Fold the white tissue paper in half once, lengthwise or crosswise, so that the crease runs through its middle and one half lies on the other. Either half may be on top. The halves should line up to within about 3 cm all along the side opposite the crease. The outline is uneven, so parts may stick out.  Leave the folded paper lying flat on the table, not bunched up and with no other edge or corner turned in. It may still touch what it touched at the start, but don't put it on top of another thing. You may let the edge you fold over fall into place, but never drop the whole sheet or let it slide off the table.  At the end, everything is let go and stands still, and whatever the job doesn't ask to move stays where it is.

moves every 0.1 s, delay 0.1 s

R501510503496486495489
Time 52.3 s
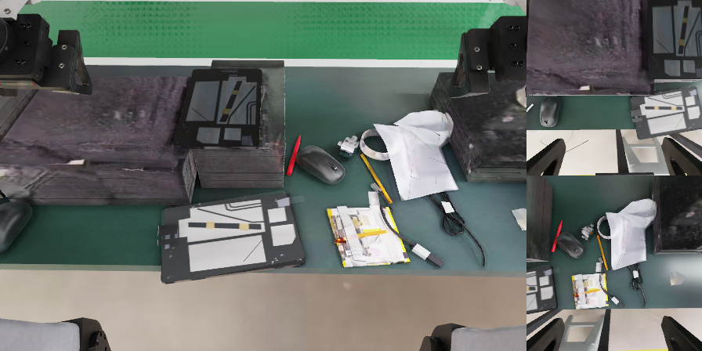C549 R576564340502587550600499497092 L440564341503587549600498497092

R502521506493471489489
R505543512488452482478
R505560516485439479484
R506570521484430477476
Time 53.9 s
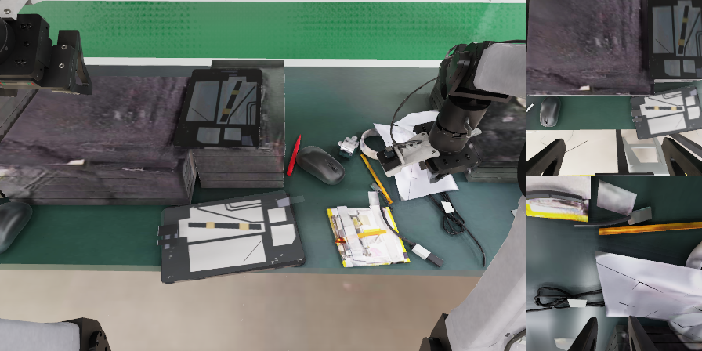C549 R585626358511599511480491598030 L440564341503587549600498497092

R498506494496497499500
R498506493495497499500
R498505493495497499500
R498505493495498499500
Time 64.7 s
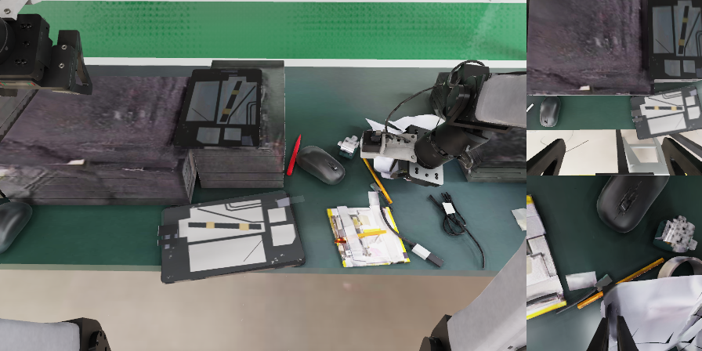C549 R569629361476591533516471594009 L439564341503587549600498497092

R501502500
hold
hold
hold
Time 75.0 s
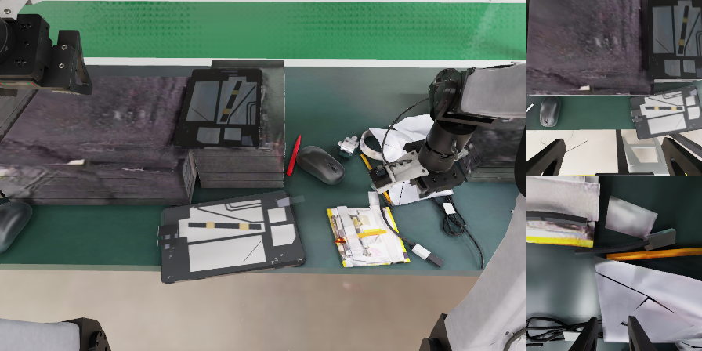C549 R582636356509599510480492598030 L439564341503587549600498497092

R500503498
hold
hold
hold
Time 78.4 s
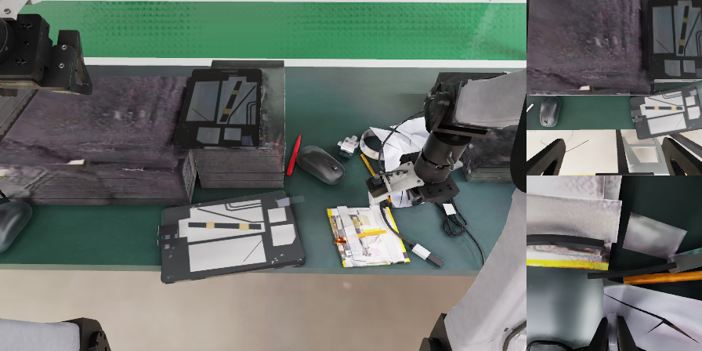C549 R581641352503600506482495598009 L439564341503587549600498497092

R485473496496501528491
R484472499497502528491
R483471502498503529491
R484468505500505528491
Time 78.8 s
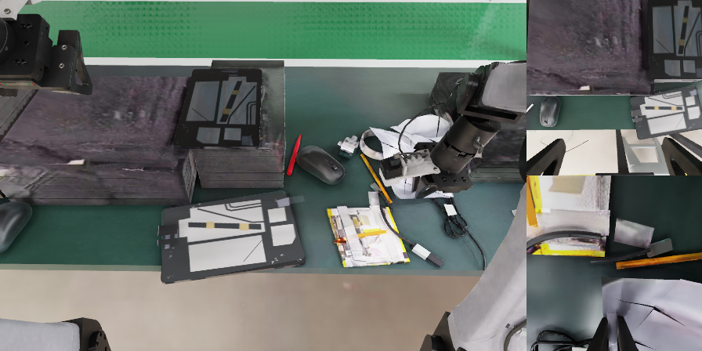C549 R581635353483599503487494599009 L439564341503587549600498497092

R485465508502507527491
R486464512504510526491
R488463515505512525491
R491465517506515522491
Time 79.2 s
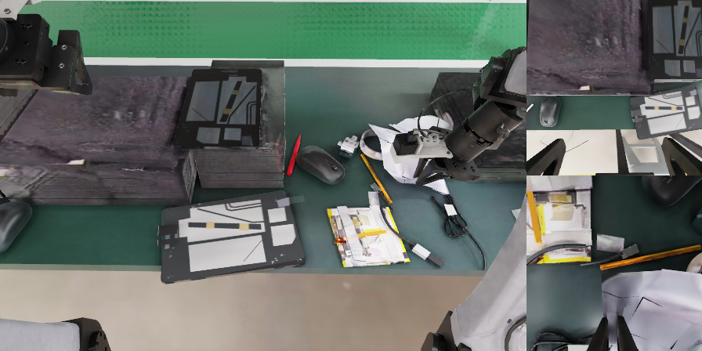C549 R580627357463593509498489599009 L439564341503587549600498497092

R493466519506517520491
R494470515506515516491
R495473513506513513491
R496477510505509510491
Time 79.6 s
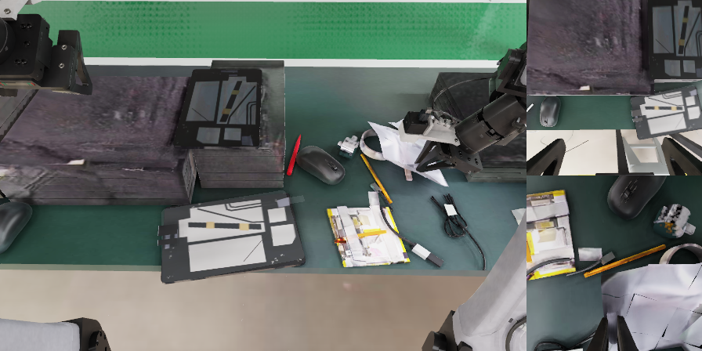C549 R579623361455588517513488598009 L439564341503587549600498497092

R497478509506506508491
R498479508506503506491
R498480508507502505491
R498480508507502505491
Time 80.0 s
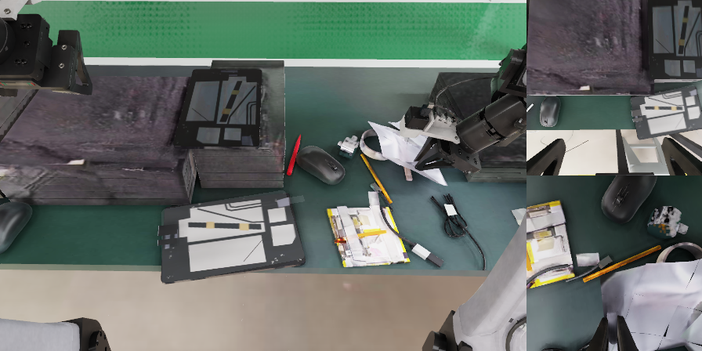C549 R579623361453587518517489598009 L439564341503587549600498497092

R498480508507502505491
R499481507506502504491
R499484505505501502491
R498487503504500501491
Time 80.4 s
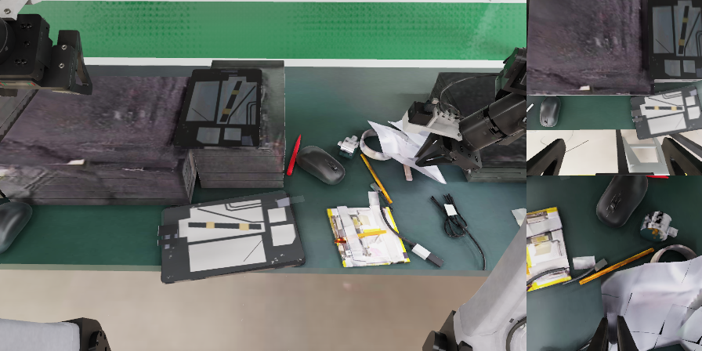C549 R579621363451584521519487597009 L439564341503587549600498497092

R498491501
R499494500
R500498499
hold
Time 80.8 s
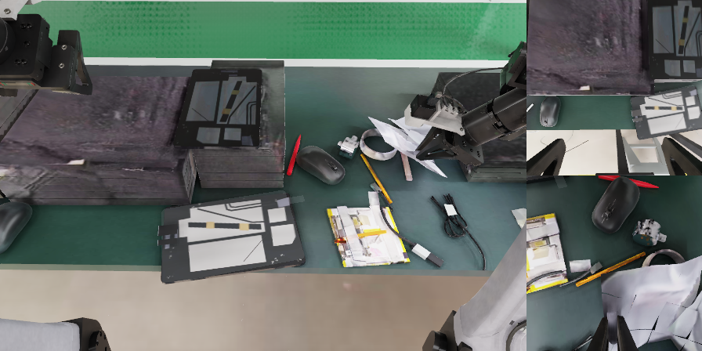C549 R579618363450583524520484597009 L439564341503587549600498497092

R500501498
hold
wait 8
R502497505501505501491
R503493510502510503491
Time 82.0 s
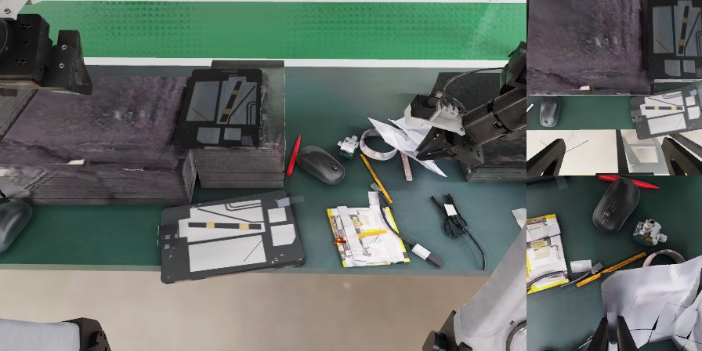C549 R578618363450583524520484597009 L439564341503587549600498497092

R506488516505516504491
R508485523507520505491
R510486525508523506491
R511489526508524506491
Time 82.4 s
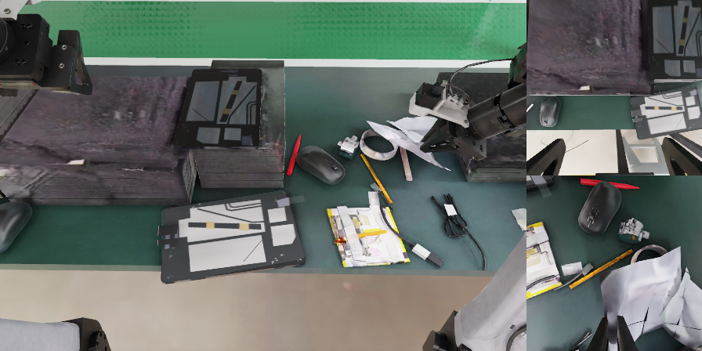C549 R580613366452582533533482593009 L439564341503587549600498497092

R512493525508524505491
R514493526508524504491
R514493527508524502491
R516493528508525500491
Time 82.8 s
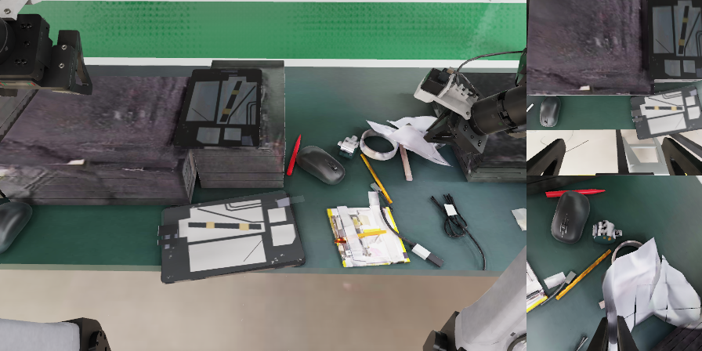C549 R583611370458578546553480583009 L439564341503587549600498497092

R517496528507525498491
R519498528506526496491
R518500529505525493491
R518502529505525492491
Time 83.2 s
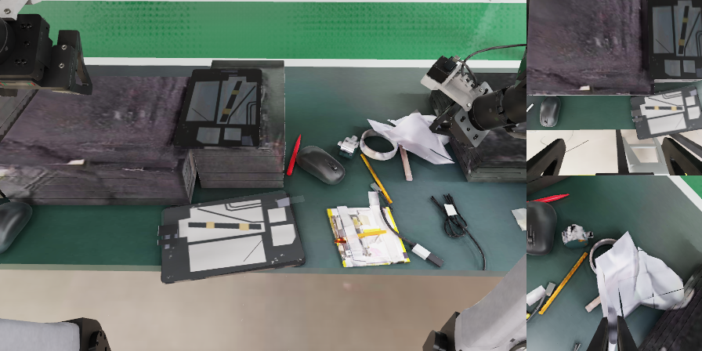C549 R586609375469577556570478568009 L439564341503587549600498497092

R520503529504525490491
R522504529503526490491
R524506531502526489491
R525510532500526489491
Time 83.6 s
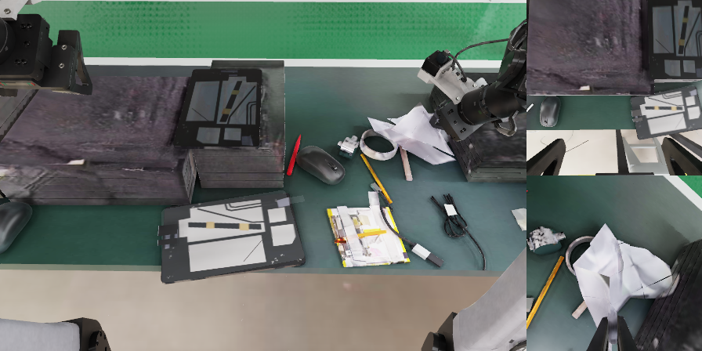C549 R589610380486579560581474553009 L439564341503587549600498497092

R527515535498526488491
R529521539496525487491
R529527539494524487491
R528530538492523486491
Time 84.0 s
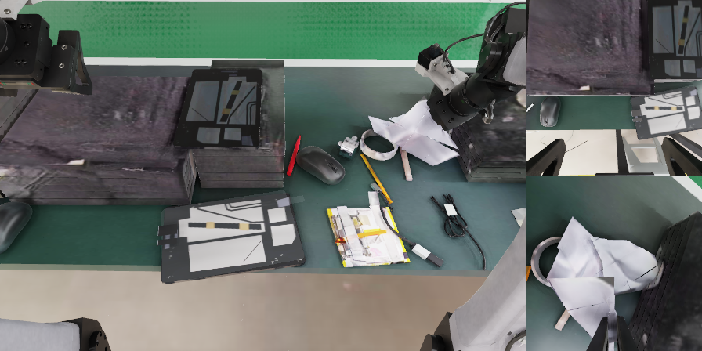C549 R594613389506582556587468537009 L439564341503587549600498497092

R525530534492519487491
R522529530491516488491
R517523524494512491491
R513517521496509492491
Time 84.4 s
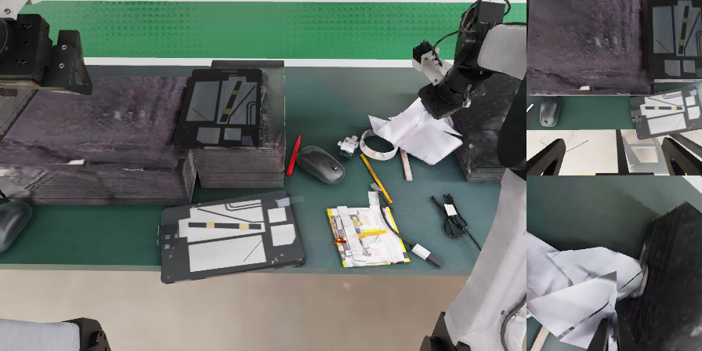C549 R599617397520584550588463528009 L439564341503587549600498497092

R509515514498507494491
R506514511499505495491
R504516509499505496491
R504517509499504496491
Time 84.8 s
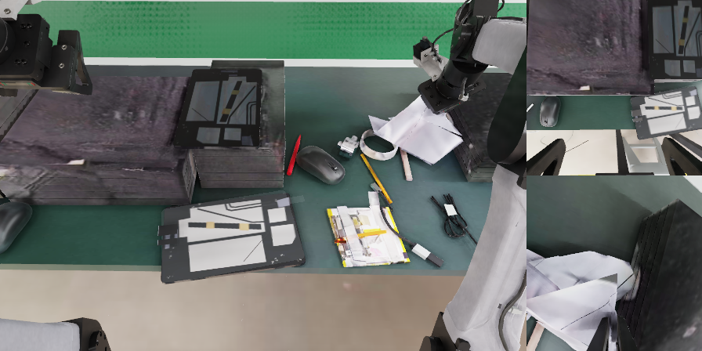C549 R601617399524585547588461526009 L439564341503587549600498497092

R504516509500504496491
R504516510500503496491
R504514509500503496491
R504508508501502497491
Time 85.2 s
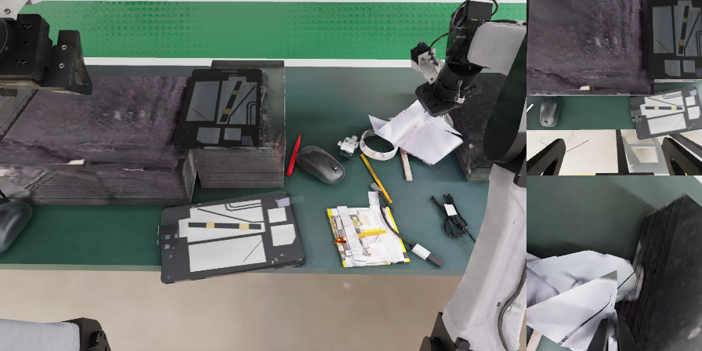C549 R601620400526585545588460525009 L439564341503587549600498497092

R504501505502502498491
R503498503
R502497503
R500498502
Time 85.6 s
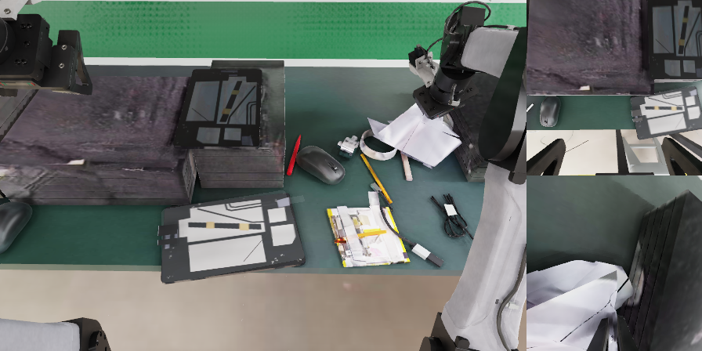C549 R602622401529585545588458523009 L439564341503587549600498497092

hold
hold
hold
hold
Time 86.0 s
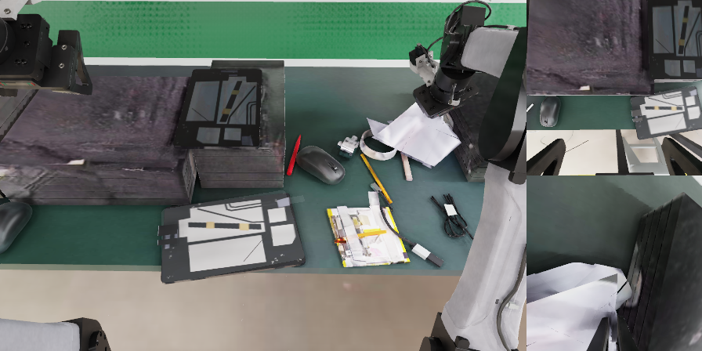C549 R602621402529584546588458523009 L439564341503587549600498497092

hold
hold
R500500499500499501522
R499500499500499501522
R499500499500499500517
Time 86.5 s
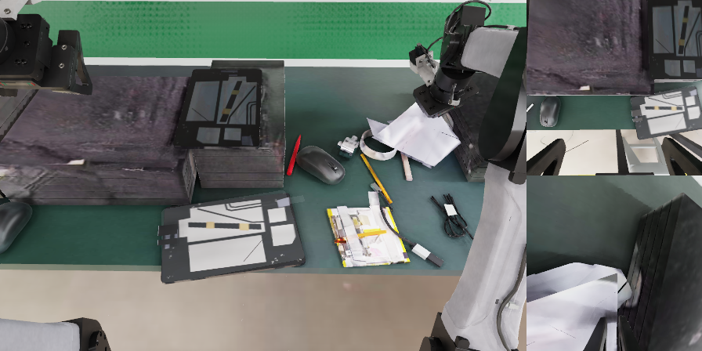C549 R602621402529584546588458523021 L439564341503587549600498497092

hold
hold
hold
R497487491
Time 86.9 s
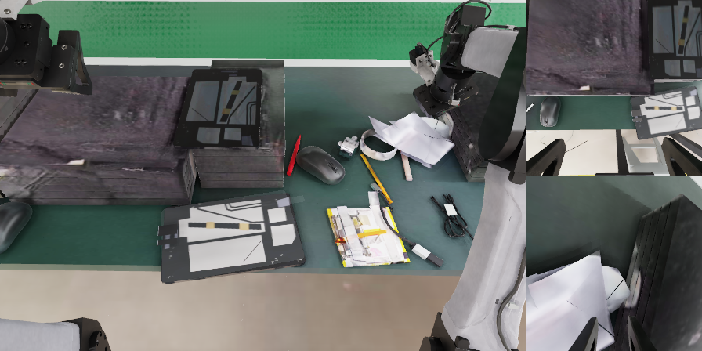C549 R602621402529584546588457523030 L439564341503587549600498497092

R496475483
R494455473
R493436464
R493434466
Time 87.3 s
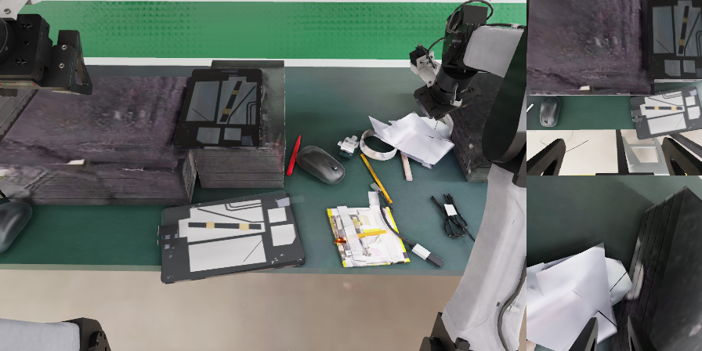C549 R601618398529585545588458523030 L439564341503587549600498497092

R494445468
R495472475497500501500
R497490482495500501500
R498495487496500501500
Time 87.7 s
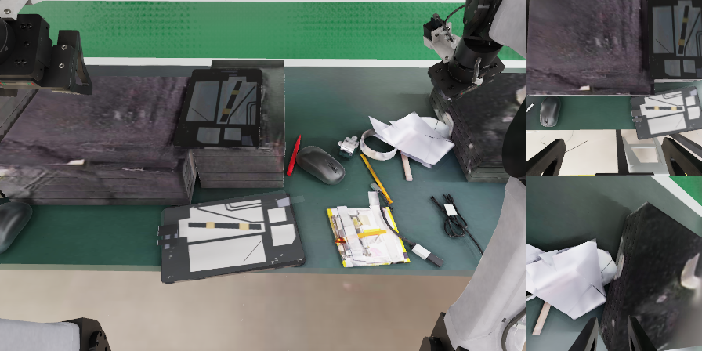C549 R599603392529583548587456522030 L439564341503587549600498497092

R499493491
R499491492
R500491493
R500490494
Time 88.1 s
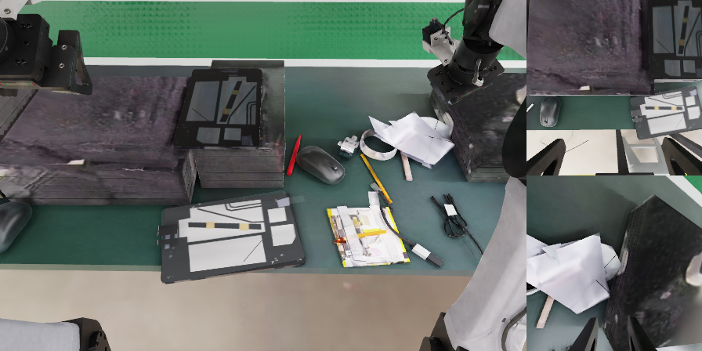C549 R599604391529584545588458523030 L439564341503587549600498497092

R500489497
R500489499
R500490501
R501494502
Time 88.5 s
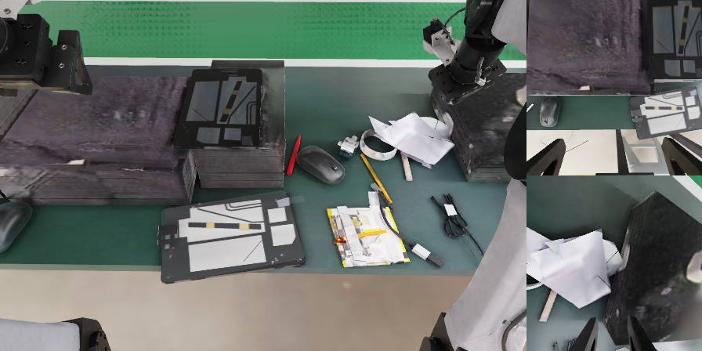C549 R599602389528585545588458524030 L439564341503587549600498497092

R500497502
hold
hold
hold
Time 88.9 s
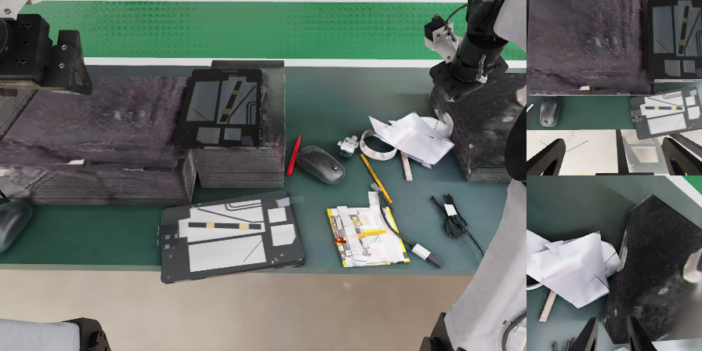C549 R599601389529584546588458523030 L439564341503587549600498497092

hold
hold
hold
hold
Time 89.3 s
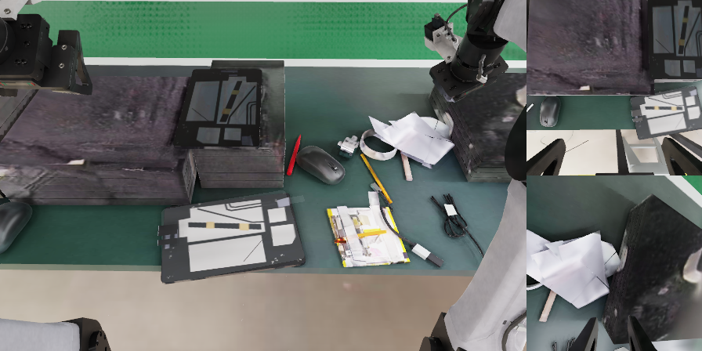C549 R599601389529584546588458523030 L439564341503587549600498497092

hold
hold
hold
hold
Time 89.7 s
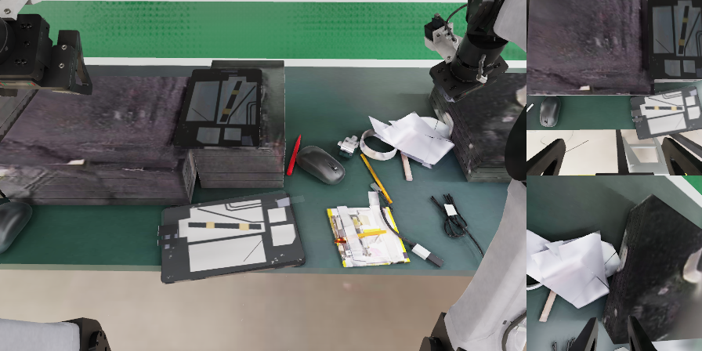C549 R599601389529584546588458523030 L439564341503587549600498497092

hold
hold
hold
hold
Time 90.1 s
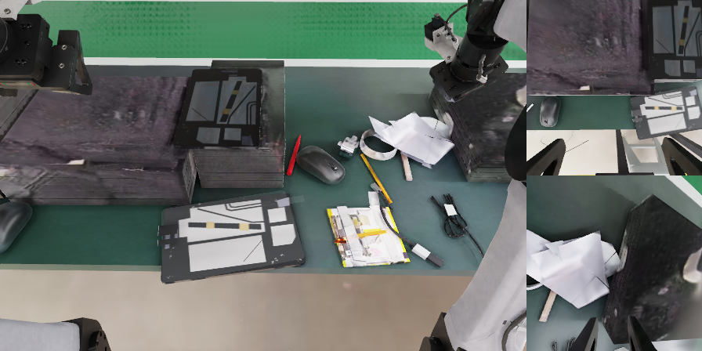C549 R599601389529584546588458523030 L439564341503587549600498497092

done
